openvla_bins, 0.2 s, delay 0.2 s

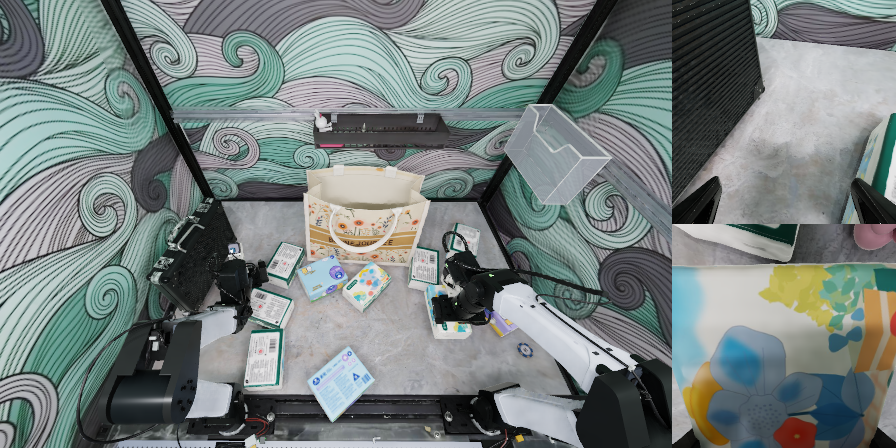R 315 258 737, -1 55 84, 100 0 1, 80. L -288 131 831, -23 -34 91, 97 -17 18, 94. Camera 802, 0 -65 -76

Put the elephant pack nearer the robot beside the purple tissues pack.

128 135 135 128 128 128 106 128 128 128 128 128 128 255
